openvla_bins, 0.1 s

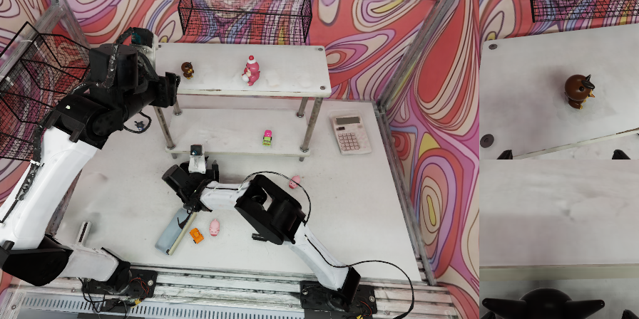R -124 12 967, 9 -54 84, 100 5 -7, 74. L -176 -189 647, 22 -52 83, 97 19 -14, 59. Camera 853, 0 -55 -84

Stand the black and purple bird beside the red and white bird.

128 128 128 127 129 128 217 120 136 135 129 127 126 197
